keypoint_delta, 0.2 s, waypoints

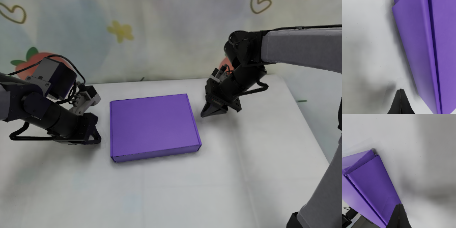R 126 498 316, -48 87 -14, 88 46 -15, 0. L -166 510 232, 42 90 7, 90 -41 -16, 0. Camera 541, 5 85 53, 100 -6 0

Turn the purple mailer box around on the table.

R490508498500500505500501506 L512498505501499508501499509
